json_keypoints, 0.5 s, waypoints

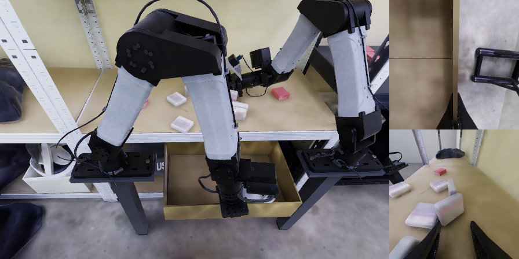R 352 -3 504, 5 95 -30, 100 -4 3, 53. L -80 -14 387, -1 -23 -97, -100 0 1, 5. Camera -319 124 961, 70 -5 -72, -4 -100 2
{"right": {"points": [345.6, -117.8, 540.1, 314.9, -1.8, 503.5, 388.2, -4.9, 505.4]}, "left": {"points": [-79.0, 14.6, 503.9, -92.3, -13.6, 387.4, -67.3, -13.6, 387.2]}}

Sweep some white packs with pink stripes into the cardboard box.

{"right": {"points": [262.6, -118.2, 535.3, 227.6, -3.3, 499.3, 300.4, -4.6, 498.1]}, "left": {"points": [-78.9, 14.6, 503.9, -89.8, -13.5, 387.4, -69.8, -13.6, 387.2]}}
